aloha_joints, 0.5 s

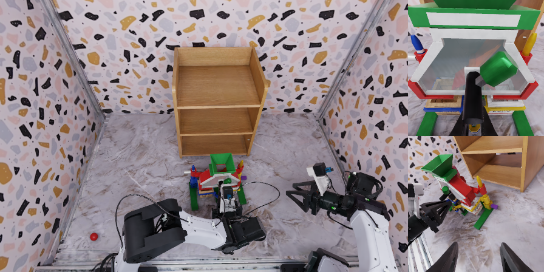R joints -24 52 37 -47 -65 -40, 220 -244 189, 55 73 -40, 65 -68 -34, 49. L joints -76 111 59 -9 -71 -62, 245 -16 108, 96 11 -24, 11 -99 1, 12. Camera -127 69 883, 64 -3 -77, -2 -100 2
[-1.334, 1.932, 1.037, -0.150, -1.247, -1.078, 0.13, -0.423, 0.914, 0.650, -0.826, -1.141, -0.700, 0.55]

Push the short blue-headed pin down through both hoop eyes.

[-1.335, 1.940, 1.021, -0.132, -1.239, -1.066, 0.00, -0.423, 0.914, 0.650, -0.826, -1.141, -0.700, 0.55]
